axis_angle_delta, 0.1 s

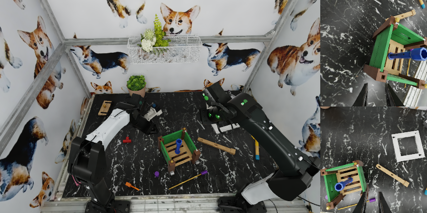R 294 -149 305, 52 5 -85, 10 -100 1, 18. L 320 83 167, 4 -60 -80, -74 -56 38, 27. Camera -130 61 891, 64 -1 -76, -3 -100 -1

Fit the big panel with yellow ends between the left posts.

right position: 0.2 -3.7 1.8; rotation: 0.04 0.97 -0.23 2.4; gripper: 1.7
left position: 0.3 -2.2 0.2; rotation: 0.37 -0.79 -0.49 11.5; gripper: 2.6
